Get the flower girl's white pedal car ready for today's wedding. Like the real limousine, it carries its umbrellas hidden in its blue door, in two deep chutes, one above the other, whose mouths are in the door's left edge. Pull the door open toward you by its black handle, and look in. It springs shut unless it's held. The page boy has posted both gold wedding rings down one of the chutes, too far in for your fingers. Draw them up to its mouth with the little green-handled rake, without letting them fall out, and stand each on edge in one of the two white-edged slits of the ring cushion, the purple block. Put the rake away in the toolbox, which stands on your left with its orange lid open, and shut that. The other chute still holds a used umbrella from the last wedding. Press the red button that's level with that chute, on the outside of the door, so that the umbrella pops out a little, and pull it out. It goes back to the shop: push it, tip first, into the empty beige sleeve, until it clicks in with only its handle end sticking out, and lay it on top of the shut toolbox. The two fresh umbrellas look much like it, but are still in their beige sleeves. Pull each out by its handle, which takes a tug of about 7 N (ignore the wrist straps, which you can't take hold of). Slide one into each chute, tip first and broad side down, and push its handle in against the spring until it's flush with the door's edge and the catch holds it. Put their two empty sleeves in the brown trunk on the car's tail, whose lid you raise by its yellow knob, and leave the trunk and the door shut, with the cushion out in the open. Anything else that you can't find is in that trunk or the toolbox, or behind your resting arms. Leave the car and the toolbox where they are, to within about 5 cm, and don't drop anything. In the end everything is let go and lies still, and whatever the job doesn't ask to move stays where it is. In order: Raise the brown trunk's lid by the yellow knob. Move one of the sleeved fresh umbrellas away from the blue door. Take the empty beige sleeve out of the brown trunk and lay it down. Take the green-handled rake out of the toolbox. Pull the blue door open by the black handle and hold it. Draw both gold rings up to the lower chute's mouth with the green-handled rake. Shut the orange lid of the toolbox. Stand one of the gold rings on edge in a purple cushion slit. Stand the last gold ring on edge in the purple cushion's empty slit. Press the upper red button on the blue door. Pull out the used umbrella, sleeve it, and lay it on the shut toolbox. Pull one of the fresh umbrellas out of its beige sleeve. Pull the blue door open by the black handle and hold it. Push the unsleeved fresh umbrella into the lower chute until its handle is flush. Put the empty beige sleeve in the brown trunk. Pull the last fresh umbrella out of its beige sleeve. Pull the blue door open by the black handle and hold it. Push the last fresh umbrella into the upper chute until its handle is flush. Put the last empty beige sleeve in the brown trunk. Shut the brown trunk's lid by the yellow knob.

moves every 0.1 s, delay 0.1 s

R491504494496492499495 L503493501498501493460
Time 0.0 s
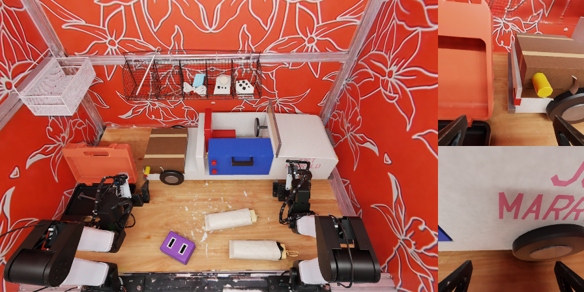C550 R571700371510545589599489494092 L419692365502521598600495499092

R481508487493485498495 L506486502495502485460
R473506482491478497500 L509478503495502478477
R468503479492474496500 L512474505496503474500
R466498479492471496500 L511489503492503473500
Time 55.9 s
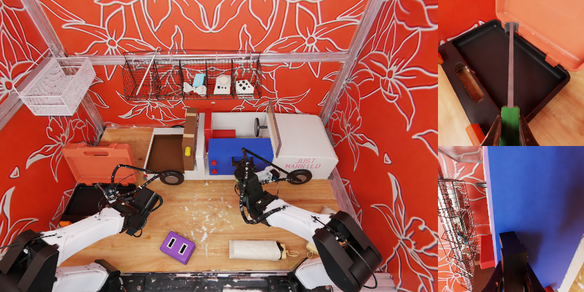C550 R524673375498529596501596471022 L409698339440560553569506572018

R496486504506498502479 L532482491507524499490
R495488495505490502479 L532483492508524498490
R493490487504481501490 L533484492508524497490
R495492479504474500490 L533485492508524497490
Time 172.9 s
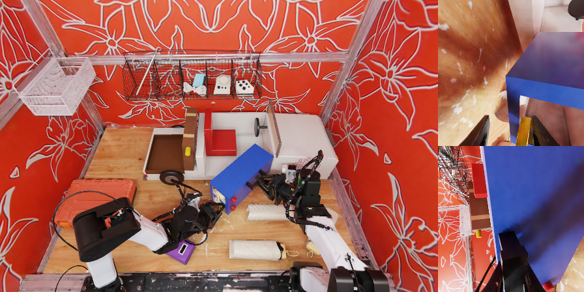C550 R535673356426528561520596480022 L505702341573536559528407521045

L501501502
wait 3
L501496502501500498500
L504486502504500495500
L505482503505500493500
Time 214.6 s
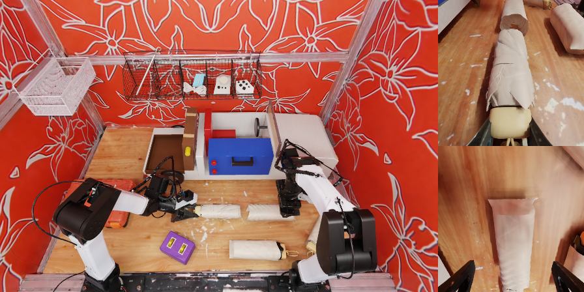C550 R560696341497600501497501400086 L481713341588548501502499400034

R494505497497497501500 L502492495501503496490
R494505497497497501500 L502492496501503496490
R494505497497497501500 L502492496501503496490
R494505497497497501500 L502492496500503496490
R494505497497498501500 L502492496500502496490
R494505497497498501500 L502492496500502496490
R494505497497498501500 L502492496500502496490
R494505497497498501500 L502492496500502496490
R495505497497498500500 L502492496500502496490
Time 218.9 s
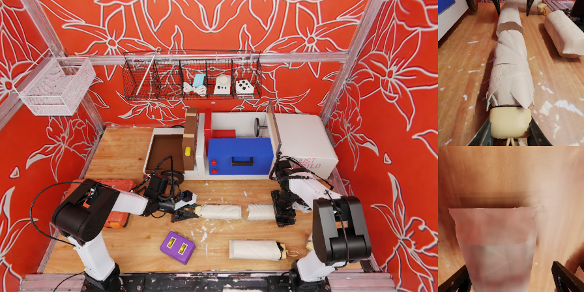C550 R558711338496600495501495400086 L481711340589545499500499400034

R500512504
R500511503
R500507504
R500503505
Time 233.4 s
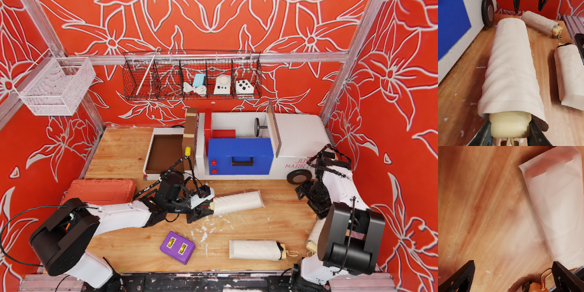C550 R585698339500600498551499414087 L496695337586549518521499402034

R523500497498478502500 L465494505500478501490
R526500496499480502500 L461493505500477501490
R526500496499481502500 L459496504499476502490
R524500496499484502500 L460500503497478503490
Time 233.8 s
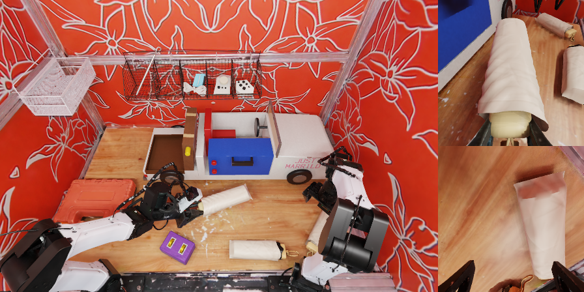C550 R593698337499600497564499423087 L485692335581548533538500407034

R526500494499483502500 L458501503497477503490
R529500492499481502500 L456501503497476503490
R524500493499483502500 L462503503497479503490
R514501497499486502500 L461502503497478503490
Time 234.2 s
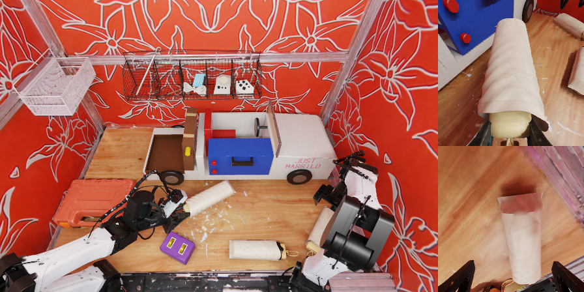C550 R603697334498600497574499432087 L471689333572549549556500417034

R504502500500490502500 L458503503497477504490
R500502502500493502500 L462504503497480503490
R500502502500495502500 L459503503497478503490
R499502503500496502500 L456503503497477503490
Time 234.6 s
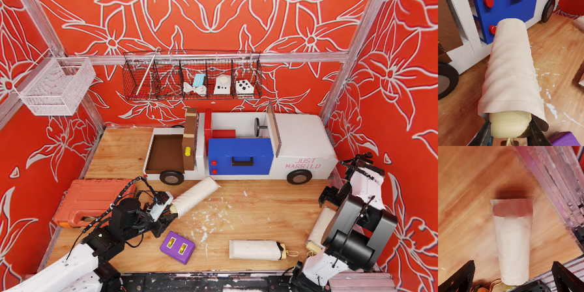C550 R604697334498600497578499437087 L462688332564550559567501426034

R499502503500497502500 L460503502497479503490
R499502503 L458500503498477502490
R499502503 L456498503499476502490
R500502503 L462499504498479502490
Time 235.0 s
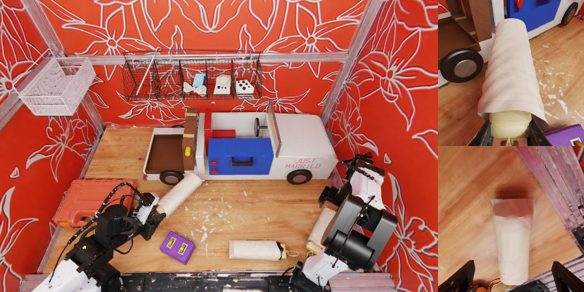C550 R604697334498600497578499438087 L451686330553549569579501439034

R500502503 L459496505499477502490
R499502503 L457489506501476501490
R499501503 L463488506502479500490
R499501503 L460481508504477499490
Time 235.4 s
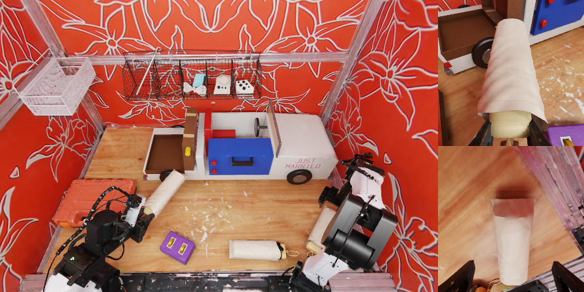C550 R604697334498600496579499439087 L438686330537550579590502457034

R499501503 L458476508505475499490
R499501503 L466476508506479499490
R499501503 L462475508507477499490
R500501502 L458477509506475499490
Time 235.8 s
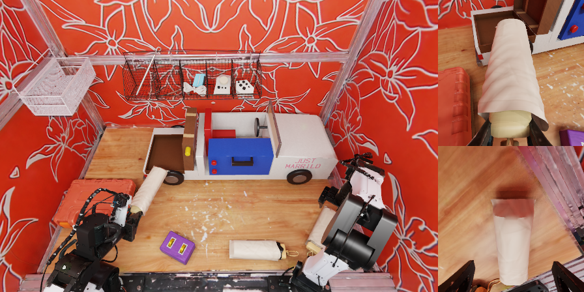C550 R604697334498600496579499439087 L430684330524548584596502471034

L450478510506469499490
L449477510507468500490
L452478511508468499490
L452478512509467499490
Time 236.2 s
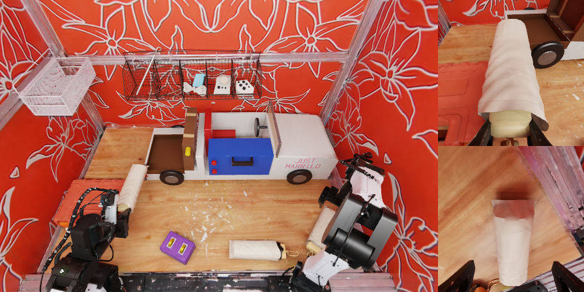C550 R604697334498600496580499439087 L418683332503548588600502495034

L453480513509465499490
L454482514510464500490
L455486512509463500490
L456489511509463500490
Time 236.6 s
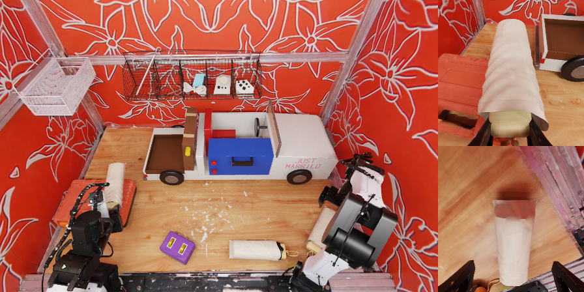C550 R604697334497600496580500440087 L407683334479547586597502522034

L459490509509463500490
L461490507510462501490
L465486507511463501490
L468482507513464502490
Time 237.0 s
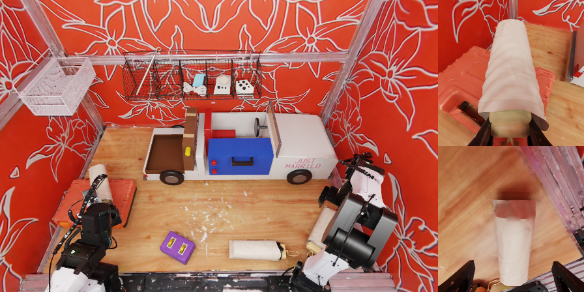C550 R604697334497600496580500440087 L399685336456547576588503548034

L472489506511468503490
L477493506511472504490
L482501503509480504490
L486507500507486505490
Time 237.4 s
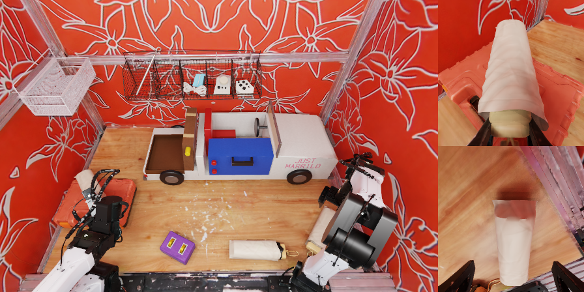C550 R604697334497600496580500440087 L394690337440548564575505566034

L489508497505490505490
L490508496503492506490
L491506497502492505490
L491506496502493505490
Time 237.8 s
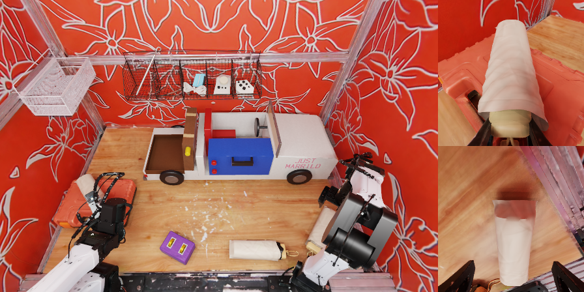C550 R604697334497600496580500440087 L393696337438548562573505568034

L492504496501493505490
L492505495500494505490
L492504495499494506490
L492502495499494506490
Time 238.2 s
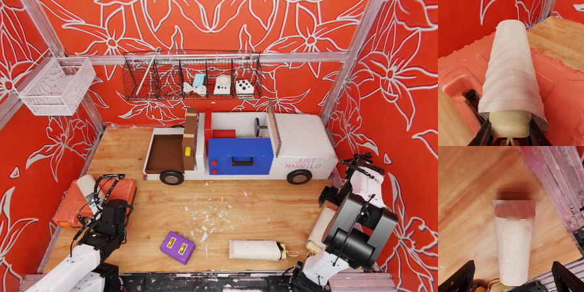C550 R604697334497600496580500440087 L393697337438547563572503569034

L492502494498494506518
L492502493498495505518
L492502493498495505516
L492504493497495505500
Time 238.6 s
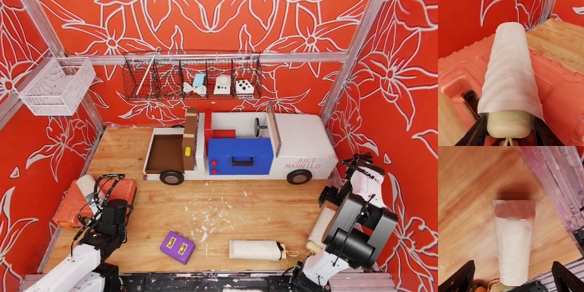C550 R604697334497600496580500440087 L393697338438546564572502569050

L492505492496495506500
L492506492496495506500
L494505493496496505500
L496503494496497503500
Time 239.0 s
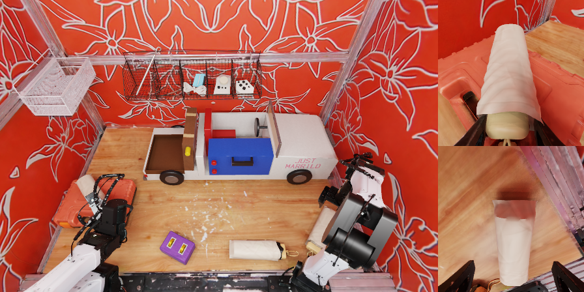C550 R604697334497600496580500440087 L393696338438545564572501569051

L497502496497498502500
L499501498497499501500
L500501498496499501500
L498502498496498502500
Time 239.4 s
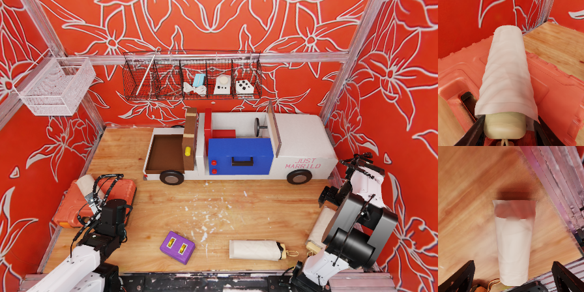C550 R604697334497600496580500440087 L393696339439545565573499569051

L498502497496498503500
L497502497496497503500
L497502497496497503500
L497502497496497503500
L497501497496497503500
L497501497496497503500
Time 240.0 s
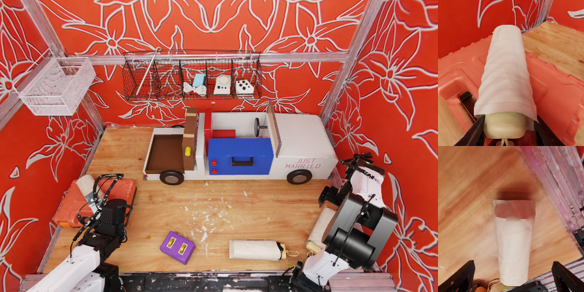C550 R604697334497600496580500440087 L394696339440545566573499568051

L497500497497497503500
L496501497497497503500
L496500497498497503500
L496500497498497503500
L496500497498497503500
L496500497497497503500
L496500497498497503500
L496500497498497503500
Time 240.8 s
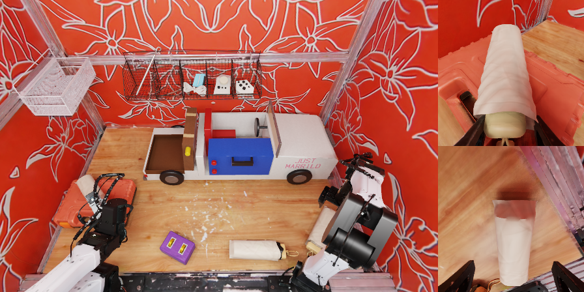C550 R604697334497600496580500440087 L394696339440546565573499568051

L496500497498497502500
L496500497498497502500
R500515499502501498500 L496500497498497502500
R500528498504502496500 L496500497498498503500
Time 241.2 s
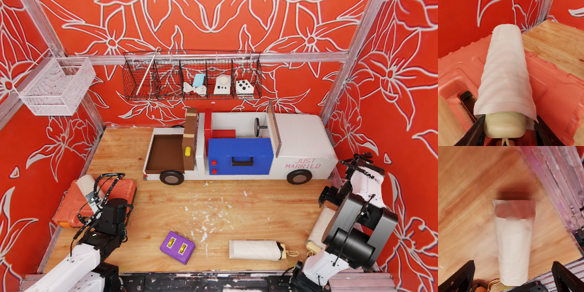C550 R604698334498600497580500440087 L394696339440546565573499568051

R499528497503502497500 L496500497498498503500
R499524497502501498500 L496500497499498502500
R502518501503501498500 L496500498499498502500
R499521498500501499500 L496500497499498502500
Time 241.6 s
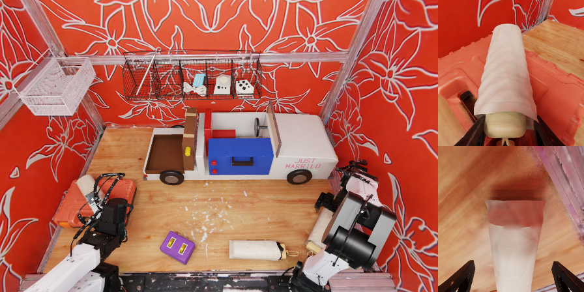C550 R603706333498600497580500439087 L394696339439546565573500568051

R497521495 L496501497498498503500
R497519496499501500500 L496500498499498502500
R497517497 L496501498498498502500
R498515497499501500500 L496500497499498502500
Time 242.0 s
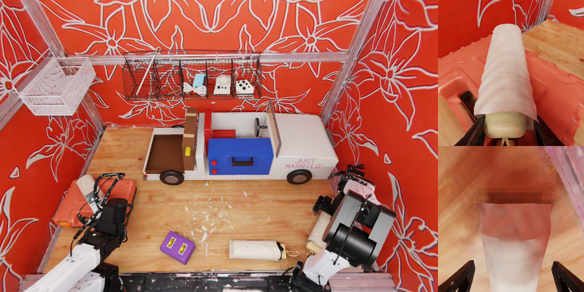C550 R603711332497600496579500439087 L394696339439546565573500568051

R498514497 L497500498499498502500
R497512497 L497500498499498502500
R497508497 L496500498498498502500
R498506497 L496500498499498502500
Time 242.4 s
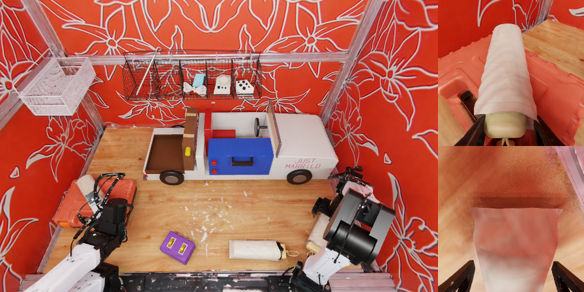C550 R603714331497600496579500439087 L394696339439546565573500568051

R499502499 L496500498499498502500
R500500501500500500500 L497500498499498502500
L497500498499498502500
L496500498499498502500
L496500498499498502500
L497500498499498502500
L497500498499498502500
L496500498499498502500
L496500498499498502500
L497500498499498502500
L497500498499498502500
L496500498499498502500
L496499498499498502500
L497499498499498502500
L497499498499498502500
R499500500500500500460 L497499498499498502500
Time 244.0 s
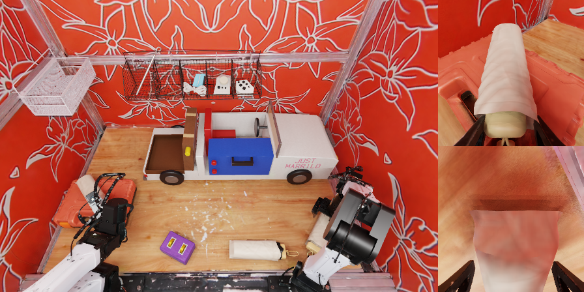C550 R603714332497600496579500439087 L394696339439546565573500568051

R499500500500500500460 L496499498499498502500
R500500499500500500460 L496499498499498502500
R500500499500501500460 L497500498
R500500499500501500460 L497500498
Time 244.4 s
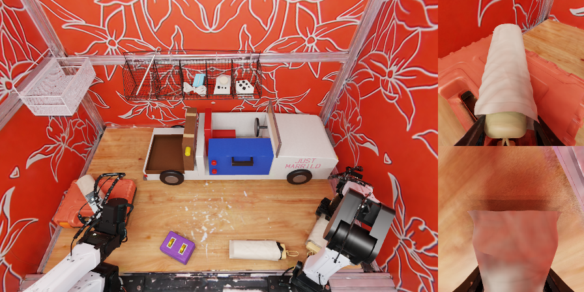C550 R603714332497600496579500439058 L394696339439546564573500569051

R499500500500500500460 L497500498
R497485499500503501490 L497495489498496503500
R495470497500506501490 L498490479497493505500
R493457496500508502490 L498487472496491506500
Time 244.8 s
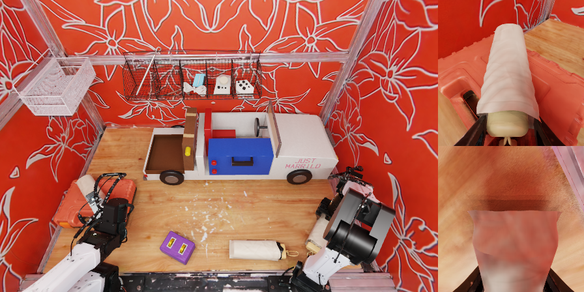C550 R603712332497600495578500437058 L394695337438546563572502569051

R493462496500507501490 L495490475496492505500
R491474501501512501490 L504491482497497505500
R489489506500518501490 L517489489499504503500
R490494507501516501490 L518489494500506503500
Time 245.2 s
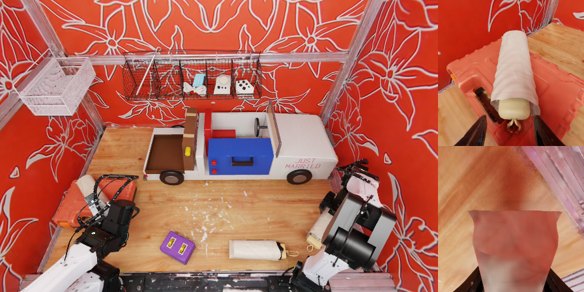C550 R603704333497600496572499431058 L397690334436545563571503570051

R489495510502518500490 L520493500501508502525
R488497511502520500490 L523498505500510502525
R488498511502520500490 L527499508500512501513
R483499510502521500490 L533499511500515500500
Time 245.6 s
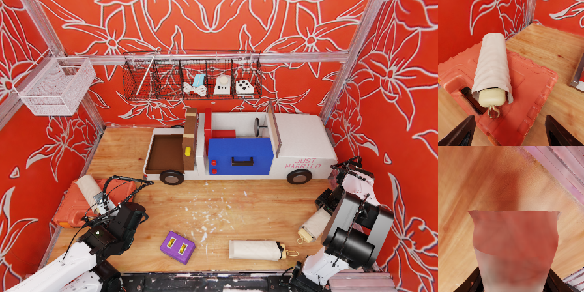C550 R599704335497600497558499419057 L407688335446544572581503559075

R479500509502523500490 L538499512501517499500
R479500507502521501490 L536499511501516499500
R473500505502522501490 L539501511500518499500
R469499504502524501490 L541501511499520499500
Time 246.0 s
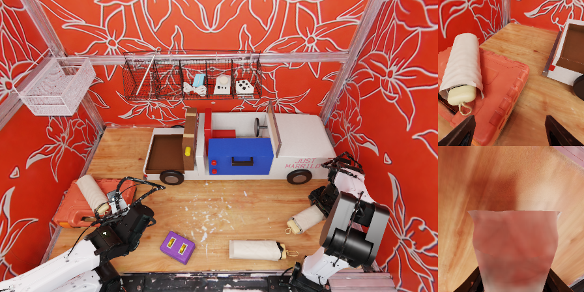C550 R594704338496600497544499410057 L417688338457543579588502547075

R471498504502521500490 L538501510499519499500
R466497504503523500490 L540503509499520500500
R463497504503525500490 L543504509499521500500
R465497503503522500490 L539505507499520500500
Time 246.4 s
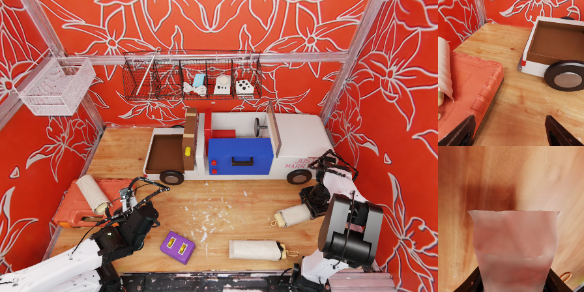C550 R582705339495600497524499403057 L430687341475544586596501527075

R463496504503522501490 L536505506499519500500
R462496504503522501490 L534506505500519500500
R457497505503522501490 L536507504500519500500
R465497503504518501490 L530509502499516501500
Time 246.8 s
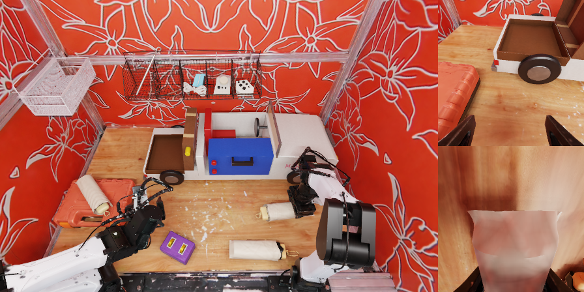C550 R571705340495600498509499400057 L439687343488544589599501513075

R470506500502513501490 L532508502499518501500
R472515498501508500490 L535506503500520500500
R480524497500504500490 L540506503500522500500
R488531496 L543507502500523500500
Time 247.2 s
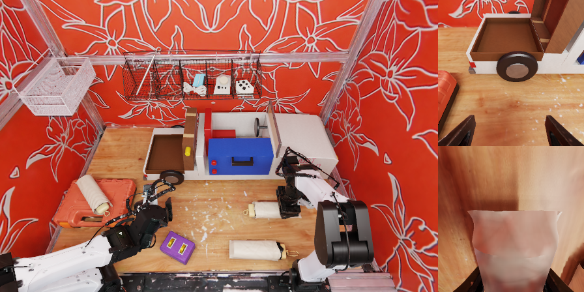C550 R560708340495600498500498400058 L448688344501545589600501498075

R498523498 L548504502501526500500
R501512501 L552500503502528499500
R500503504 L543497503503523498500
R500503503 L545494503504524497500
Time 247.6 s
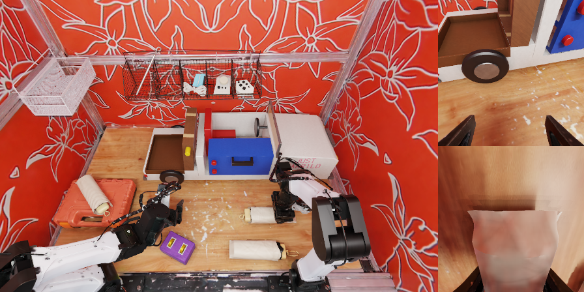C550 R558714339495600496499496400058 L460692345519547586597503477075

R500503503 L549491504504526496500
R500503502 L555493503504529496500
R501503502 L557495501504531496500
R502502504502500499490 L555496499504532496500
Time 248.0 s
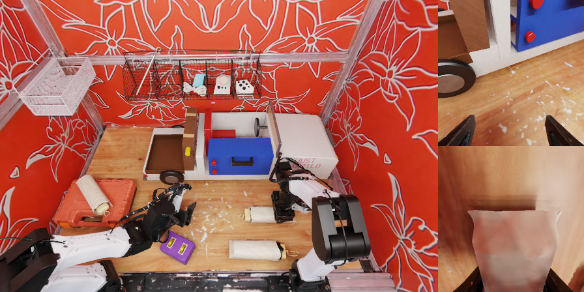C550 R558714339495600497499497400058 L473694345539548579589502455075

R504500505 L554497498504532496500
R504500505 L553497497505532496500
R504500505 L552498495505533496500
R504500505 L550499492504533497500
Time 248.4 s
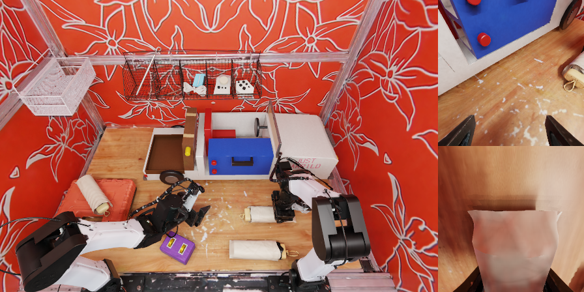C550 R558714339495600497499497400058 L487697345559548565574502432075

R504500505 L548500491504533497500
R503500504 L547502490503533497500
R502500503 L545505488503533497500
R502500503 L541511486501533498500
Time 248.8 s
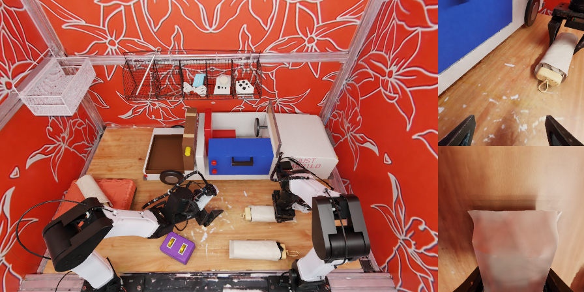C550 R559714340495600498498497400058 L501700344574549546552501414075

R502500503 L538514483499533499500
R502500503 L536514485499531499500
R502500503 L532513487499528499500
R502500503 L522511489499522499500
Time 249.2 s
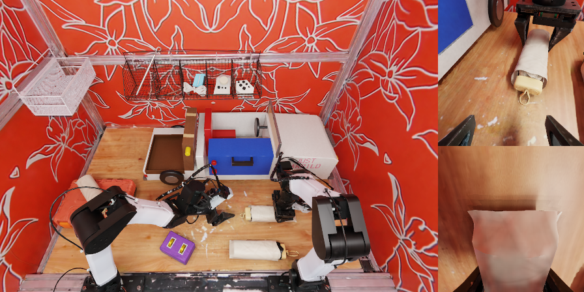C550 R559714340495600498498497400058 L513704343584549523527500404075

R502500502 L518510488499519500500
R501500502 L514509488499516500500
R501500502 L514509489499515500500
L512510489498514499500
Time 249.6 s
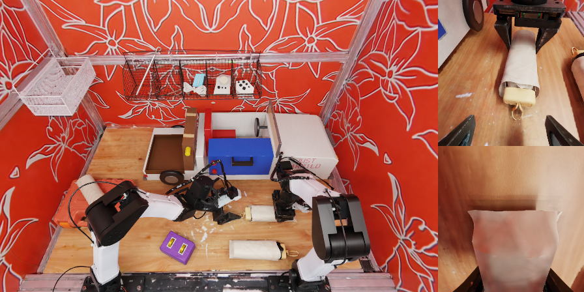C550 R559714340495600498498498400058 L520705342587549511512500401075

L509510490498512500500
L508509489498512499500
L505507490498510499500
L503506490498508499500
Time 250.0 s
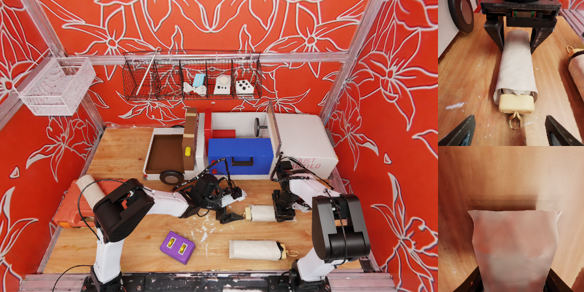C550 R559714340495600498498498400058 L523706342587549504505500400075

L500506491498506500500
L499503494499504499500
L499500496500503499500
L499498497501503498500
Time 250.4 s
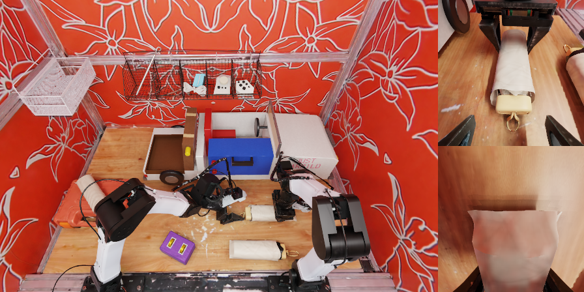C550 R559714340495600499499499400058 L524707341587549502503499400075

L499498497501503498500
L499498497501503498500
L499499497501503498500
L499499497501503498500
L500499497500503499500
L500499496500503498500
L500499496500503498500
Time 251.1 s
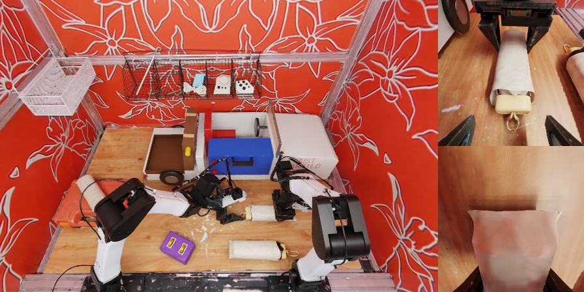C550 R559714341495600499499499400058 L524707341587549502502500400075

L500498496500503498500
L500499496500503499500
L500499496
L500499497
L500499497
L499499497
L506503495499504497500
R500500500 L513507493499506496500
L513507493499506496500
L514510494499504497500
L513508495499503497500
L513506497500502497500
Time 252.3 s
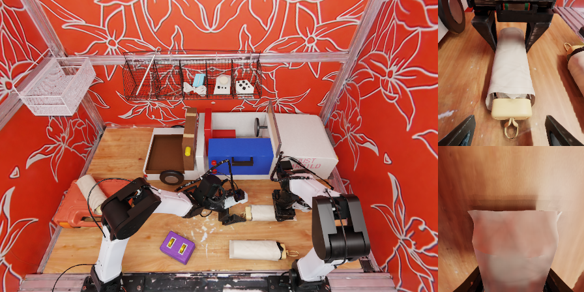C550 R559714341496600499499499400058 L526709341588548500500500400075

L513507498
L511507498
L511508499
L510509500
